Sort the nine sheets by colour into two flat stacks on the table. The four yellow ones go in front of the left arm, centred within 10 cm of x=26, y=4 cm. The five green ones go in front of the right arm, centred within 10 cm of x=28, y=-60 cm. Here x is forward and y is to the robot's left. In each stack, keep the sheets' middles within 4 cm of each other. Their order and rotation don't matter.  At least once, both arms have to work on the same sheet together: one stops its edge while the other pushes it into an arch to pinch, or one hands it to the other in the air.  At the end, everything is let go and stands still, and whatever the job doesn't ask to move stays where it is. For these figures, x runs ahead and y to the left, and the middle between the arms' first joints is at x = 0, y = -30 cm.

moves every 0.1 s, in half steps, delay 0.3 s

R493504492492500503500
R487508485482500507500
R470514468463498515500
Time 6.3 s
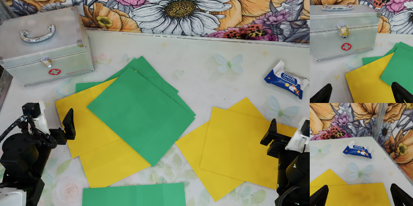C567 R598663301535529589594494466095 L431666313503531595600496498094

R455516457448498524500
R442528442428498531500
R438552422412498534500
R433578403396498535500
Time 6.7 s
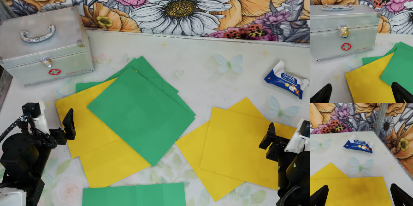C567 R596664298532538587594494468095 L431666313503531595600496498094

R430586387390498536500
R432578385394498534500
R435568382400500531500
R448552395419500524500
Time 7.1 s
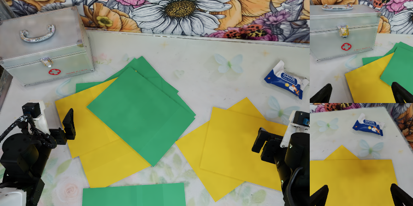C567 R586664293522568570596498472095 L431666313503531595600496498094

R458536413439502518500
R473520438461502511500
R483508461476502506500
R490500479486502503500
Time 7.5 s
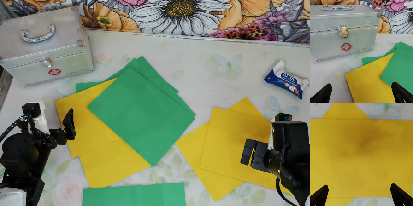C567 R578672282510593535597499475095 L431666313503531595600496498094

R493498486492502503500
R493496492494502502500
R496496494
R496498496
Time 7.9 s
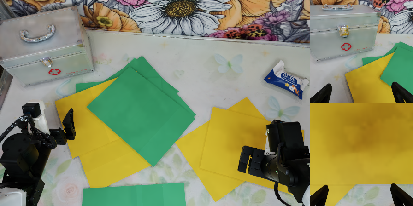C567 R576674276507597524597499474095 L431666313503531595600496498094

R498500496
R498502496
hold
hold
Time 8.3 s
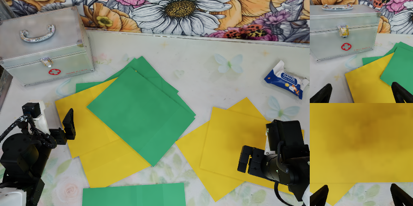C567 R575674276506597523596500473095 L431666313503531595600496498094

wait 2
R500518502
R498538504
R498570506
R496596504
R498586500502498500500
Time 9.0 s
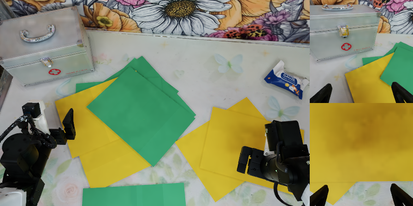C567 R575675275506597522596500473095 L431666313503531595600496498094

R498562504504498500500
R498532506506498502500
R498520504504498500500
R500516496
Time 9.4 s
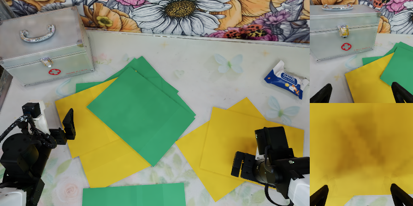C567 R575688274507598517596498474095 L431666313503531595600496498094

R501514492
R503514490
R503512490
R503514488498500500491
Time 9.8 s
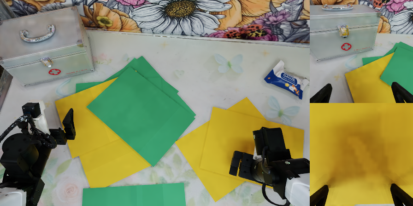C567 R574690275506598520597499474095 L431666313503531595600496498094

R503514488496500500491
R503510490498500500489
R503508492498500498494
R503508490496500498489
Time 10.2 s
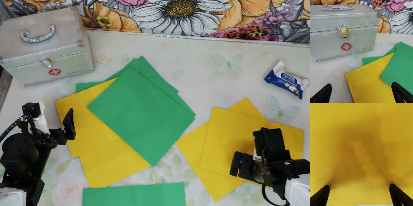C567 R574690275506598520597499474089 L431666313503531595600496498094

R503508488496500498492
R505510486494500498486
R503510486494500498491
R503510484494500498484
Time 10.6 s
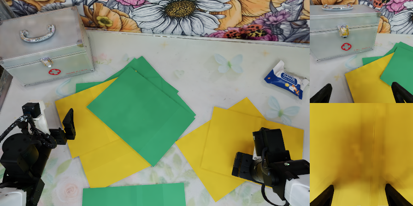C567 R574690276506598521597500474076 L431666313503531595600496498094

R503510484492500499489
R505510482492500499482
R503510484492500499488
R501510484492500501479
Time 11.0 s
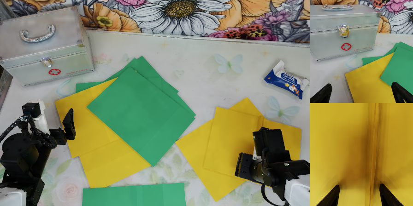C567 R574690276506597522597500474058 L431666313503531595600496498094

R501510484492500501485
R501510484492500501475
R501510482492500501483
R501510484492500501478
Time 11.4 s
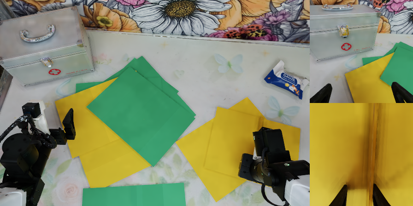C567 R574690276506597522596500474034 L431666313503531595600496498094

R499512482492498501486
R499512482492498503500
R499512482492498503500
R499510482490498501500
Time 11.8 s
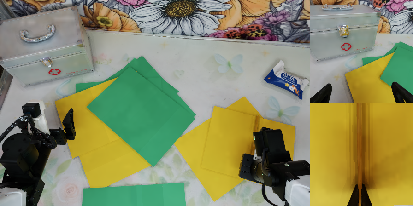C567 R575690276507597522596499473004 L431666313503531595600496498094

R499512482490498501500
R499510482490498501499
R499510482490498501499
R499510482490498501499
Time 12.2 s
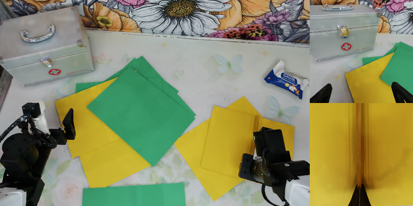C567 R575690276507597522596499473003 L431666313503531595600496498094

R499510482490498501499
R499510482490498501499
R499510482490498501499
R499510482490498501499
R499510482490498501499
R499512482490498501499
R499504488494500500499
R500498494496500500499
R498468500500500502499 L510500497492494499500
R498438504502498502499 L518498493482490499500
R498404504 L539492485462478497493
R497376512 L551484480446464496493
R496382522510498501499 L558496468425452491490
R497404516508498501499 L548524448407442491494
R472436502504484502499 L537550427393436490491
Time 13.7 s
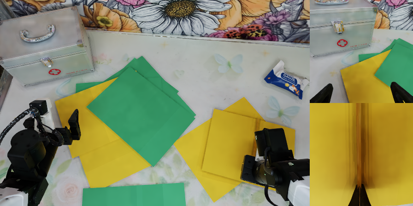C567 R575685274507598518596498474003 L437664312501540592600495501089

R448452498506468502499 L534562413387434488493
R400458499510440503499 L541556403386436482490
R366458504514420505499 L545540399390436478494
R346462501515406507499 L548528392394438470491
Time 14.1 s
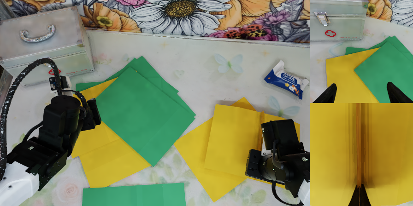C567 R573676274507598517597498477003 L453658313492567574597488521078

R338464504513402509499 L554522390397440463494
R336466508513402509499 L564516387403444457491
R334470508513400511499 L573508393407446455494
R330470504513408511499 L577508394421456460494
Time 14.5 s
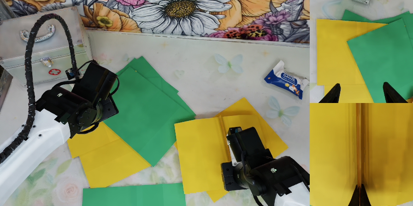C567 R554675269499599517598498517003 L464661309492594534586490550066

R326468504513416513499 L579508400436464469500
R348466509513444513499 L562510409453474481500
R374466509511466515499 L551510426467484490500
R423466514511486513499 L528512448478490498500
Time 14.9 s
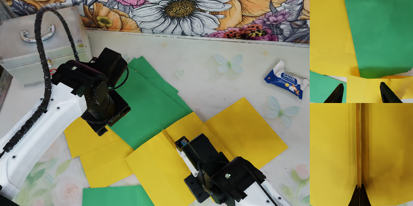C567 R530676266491599513578499562003 L477662300511599500571492570057

R453466519509494513499 L505512462482492501500
R469466520509498511499 L496508474486494503500
R472466522509500513499 L492506478488496505500
R473466520509500511499 L492504478488496505500
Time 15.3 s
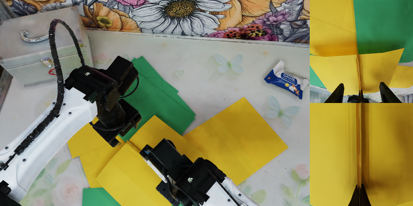C567 R515676264488599511565499576003 L485663292519598489566495575057

R473468520509500511499 L491504481488496505500
R477472518507500512499 L491504481488498505500
R485480511505498508499 L493504482490498505500
R490488505502498506499 L495504488494500502500
